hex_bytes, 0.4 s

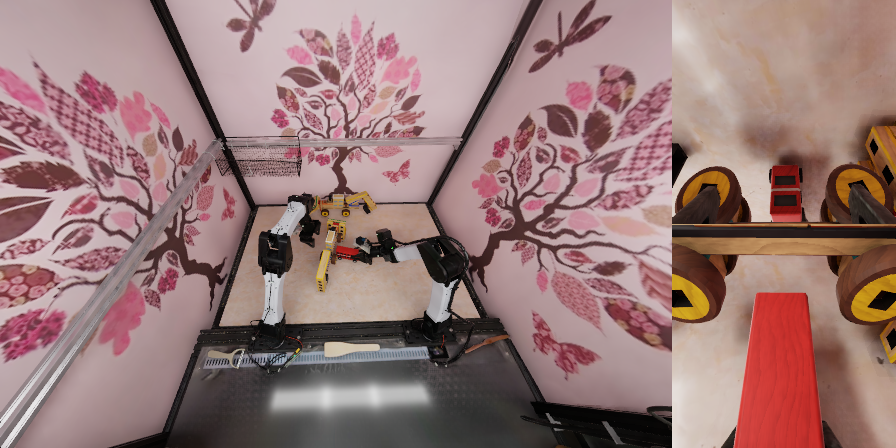R 95 826 495, -86 48 17, 19 0 98, 36. L -101 761 539, 24 97 -7, 26 0 97, 72. Camera 871, 0 77 64, 100 0 0

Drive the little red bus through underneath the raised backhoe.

7568036C57F7804801FFF80080080080080080037D
